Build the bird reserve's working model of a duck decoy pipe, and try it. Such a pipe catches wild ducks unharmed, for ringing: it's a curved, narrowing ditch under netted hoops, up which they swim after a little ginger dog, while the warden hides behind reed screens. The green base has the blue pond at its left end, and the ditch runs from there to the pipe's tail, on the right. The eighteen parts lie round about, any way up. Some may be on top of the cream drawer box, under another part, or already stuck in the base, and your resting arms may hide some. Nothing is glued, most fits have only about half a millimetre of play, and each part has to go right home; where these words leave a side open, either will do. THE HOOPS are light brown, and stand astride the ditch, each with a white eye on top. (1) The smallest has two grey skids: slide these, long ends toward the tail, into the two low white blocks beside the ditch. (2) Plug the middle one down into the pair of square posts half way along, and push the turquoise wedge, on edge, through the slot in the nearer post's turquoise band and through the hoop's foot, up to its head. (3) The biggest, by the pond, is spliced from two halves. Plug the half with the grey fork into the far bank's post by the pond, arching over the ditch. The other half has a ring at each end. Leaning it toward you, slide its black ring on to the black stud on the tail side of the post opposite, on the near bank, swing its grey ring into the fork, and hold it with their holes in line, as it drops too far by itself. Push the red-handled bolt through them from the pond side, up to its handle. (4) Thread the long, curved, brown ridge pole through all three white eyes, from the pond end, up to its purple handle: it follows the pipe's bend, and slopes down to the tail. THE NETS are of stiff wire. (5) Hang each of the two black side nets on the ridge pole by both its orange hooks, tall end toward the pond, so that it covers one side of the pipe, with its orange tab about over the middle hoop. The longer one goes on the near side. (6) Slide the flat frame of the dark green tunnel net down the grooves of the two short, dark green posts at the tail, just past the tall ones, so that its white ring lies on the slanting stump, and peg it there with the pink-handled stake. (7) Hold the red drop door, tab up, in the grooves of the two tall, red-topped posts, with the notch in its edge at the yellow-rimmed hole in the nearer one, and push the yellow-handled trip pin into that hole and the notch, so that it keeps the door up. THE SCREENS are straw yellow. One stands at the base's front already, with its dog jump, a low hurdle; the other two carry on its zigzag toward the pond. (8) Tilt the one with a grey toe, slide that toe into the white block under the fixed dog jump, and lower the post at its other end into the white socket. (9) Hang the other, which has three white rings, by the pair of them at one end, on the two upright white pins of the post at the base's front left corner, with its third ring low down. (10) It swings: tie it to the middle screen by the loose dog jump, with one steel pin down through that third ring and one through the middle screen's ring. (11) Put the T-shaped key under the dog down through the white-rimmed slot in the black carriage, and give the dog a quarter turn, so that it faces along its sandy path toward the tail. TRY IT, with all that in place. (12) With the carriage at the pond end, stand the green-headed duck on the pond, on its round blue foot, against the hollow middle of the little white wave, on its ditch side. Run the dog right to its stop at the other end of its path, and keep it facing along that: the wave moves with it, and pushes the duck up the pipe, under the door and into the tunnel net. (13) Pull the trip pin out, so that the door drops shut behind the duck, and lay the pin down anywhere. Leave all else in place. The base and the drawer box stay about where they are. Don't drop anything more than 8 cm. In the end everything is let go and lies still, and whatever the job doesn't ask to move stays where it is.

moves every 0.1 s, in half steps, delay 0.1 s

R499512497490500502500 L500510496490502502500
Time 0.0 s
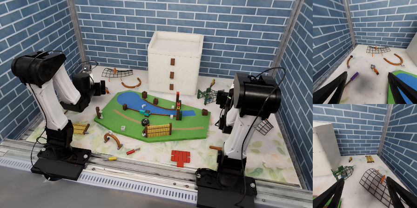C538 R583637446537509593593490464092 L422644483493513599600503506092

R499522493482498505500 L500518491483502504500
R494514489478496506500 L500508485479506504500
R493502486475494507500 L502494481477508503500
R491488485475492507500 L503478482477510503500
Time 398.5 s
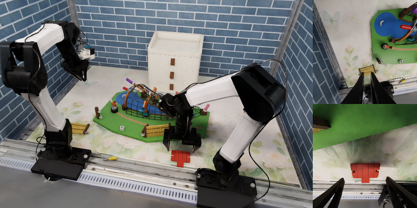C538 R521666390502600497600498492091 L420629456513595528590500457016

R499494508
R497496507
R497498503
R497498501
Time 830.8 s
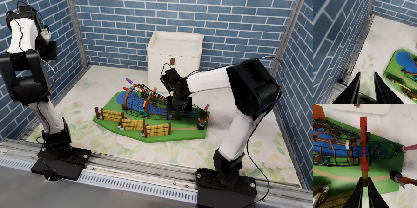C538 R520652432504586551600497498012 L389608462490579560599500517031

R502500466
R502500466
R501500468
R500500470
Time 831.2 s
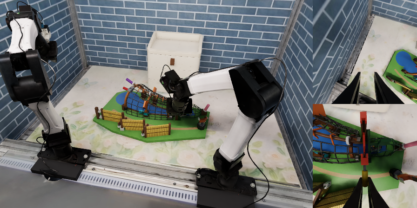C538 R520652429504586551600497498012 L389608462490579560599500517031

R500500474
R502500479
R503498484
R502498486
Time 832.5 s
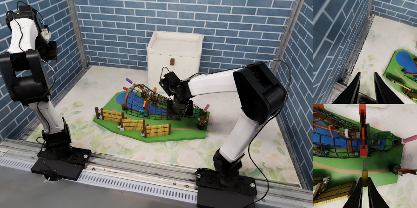C538 R520652425504587549600496499012 L389608462490579560599500517031

R481490437495480496490
R474476430498476499490
R476474440499478502490
R480492435498476499490
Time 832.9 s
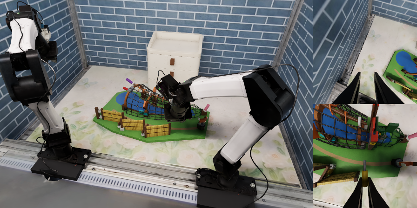C538 R515649415496587549599497513012 L389608462490579560599500517031

R483512427496474498490
R484522426497474497490
R482530431499474502490
R477536438502474505490
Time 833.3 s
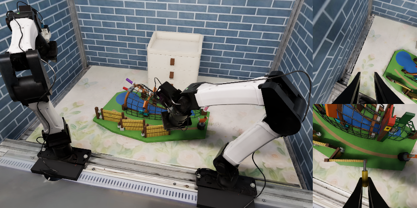C538 R512651403489588547596497528012 L389608462490579560599500517031

R477536448503476508490
R479546463503480508490
R483552475503486508490
R485556480502490505490
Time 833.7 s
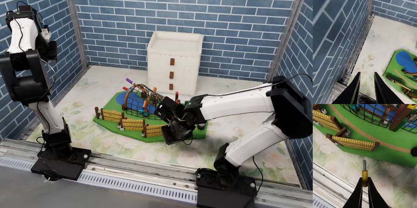C538 R512659394483588545592497540012 L389608462490579560599500517031

R483540488502492505490
R486532498502496505490
R490528502503498503490
R496532500
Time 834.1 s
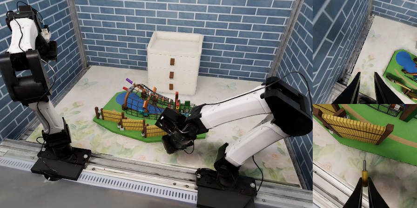C538 R512666391482588544590498543012 L389608462490579560599500517031

R496522500
R492518503
R489516506
R491518505
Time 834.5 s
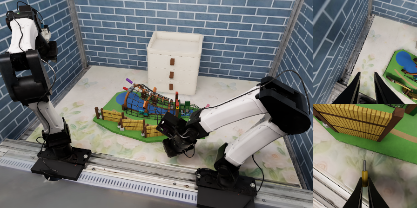C538 R512669391481588544590498543012 L389608462490579560599500517031

R497518503501500498490
R497516503
R499518502499500497490
R502516501
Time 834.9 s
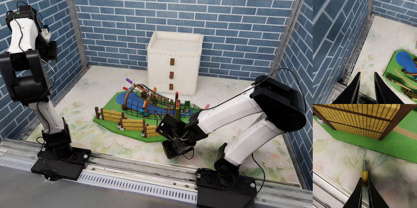C538 R513672391482588544590497543012 L389608462490579560599500517031

R499512502
R497506503
R497506503
R499504502
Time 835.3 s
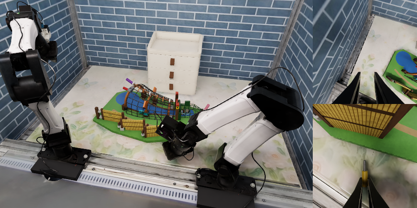C538 R513673391483588543590497543012 L389608462490579560599500517031

R499504502
R499504502
R499504502
hold
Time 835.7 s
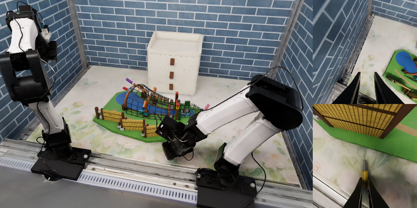C538 R513673391483589543590496543012 L389608462490579560599500517031

hold
hold
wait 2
R503500499501500498514
R500500500501500498512
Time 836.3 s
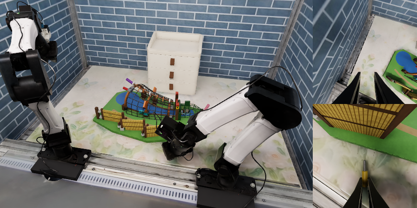C538 R512673391483588543590497543013 L389608462490579560599500517031

R502500501501500498510
hold
hold
hold
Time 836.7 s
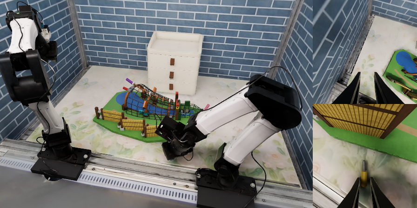C538 R512673391483588543590497543023 L389608462490579560599500517031

R512494492498502495500
R523488486497504492500
R533474475495500487523
R536462468493496486523
R530430491491492490513
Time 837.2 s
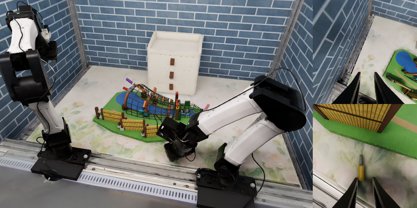C538 R516672387486590541589493545045 L389608462490579560599500517031

R530408515488488493500
R544398539485488494500
R561402546483486493500
R577410533485482494500
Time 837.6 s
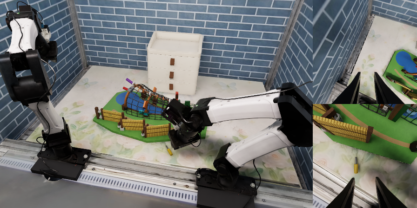C538 R522656395487591539591495541045 L389608462490579560599500517031

R582410522486478498500
R581404509492474503500
R575398502499474506500
R568402490506476507500
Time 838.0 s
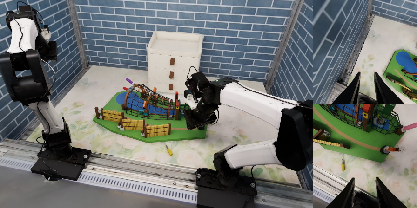C538 R538641403488592537592496539045 L389608462490579560599500517031

R561406485510480507500
R545424482510486507500
R528436486511488505500
R504460486508488506500
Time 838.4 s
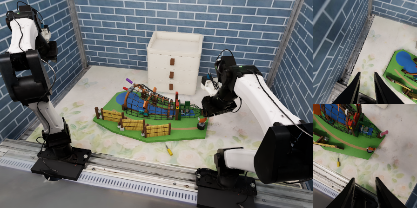C538 R549629403488590542593495537045 L389608462490579560599500517031

R491474490507486505500
R488482493504488506500
R488482497504492506500
R489482500506494507500
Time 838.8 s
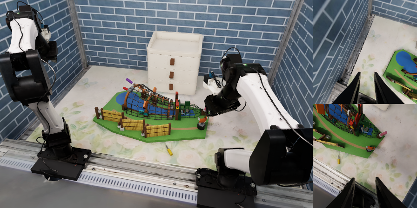C538 R550629401486590541591495541045 L389608462490579560599500517031

R488480502508494506500
R490482502507496505500
R493488501505498504500
R497494501
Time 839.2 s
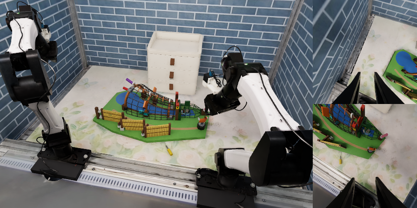C538 R548626402483589543590496543045 L389608462490579560599500517031

hold
hold
hold
hold
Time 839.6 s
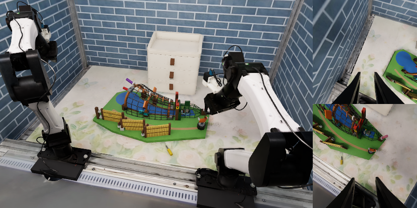C538 R548626401482588544590497543045 L389608462490579560599500517031

hold
hold
hold
hold
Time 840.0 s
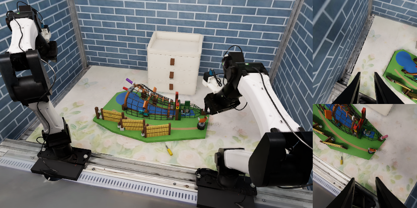C538 R548626401482588544590497543045 L389608462490579560599500517031

hold
hold
hold
hold
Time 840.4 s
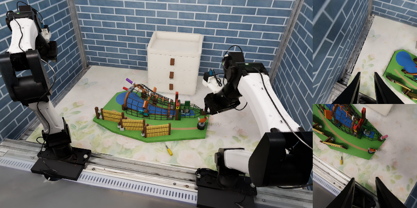C538 R548626401482588544590497543045 L389608462490579560599500517031

hold
hold
